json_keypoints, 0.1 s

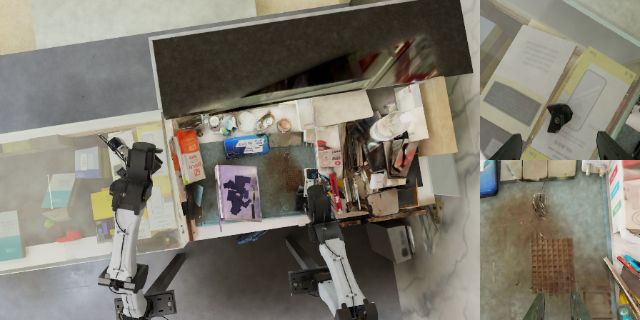R 330 -294 76, 51 5 -86, -8 -99 -10, 24. L 494 204 220, 40 22 -89, 53 -85 3, 67. Camera 401 -88 1298, 4 -1 -100, -15 -99 0
{"right": {"points": [268.9, -299.2, 179.1, 331.3, -271.8, 77.9, 327.8, -315.2, 73.5]}, "left": {"points": [445.4, 177.5, 326.7, 516.6, 166.7, 221.3, 470.5, 240.3, 218.5]}}

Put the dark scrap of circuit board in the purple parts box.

{"right": {"points": [268.9, -299.1, 178.9, 331.1, -272.4, 77.6, 327.7, -314.6, 73.3]}, "left": {"points": [454.4, 175.3, 304.2, 520.1, 165.9, 194.9, 473.9, 241.2, 196.3]}}
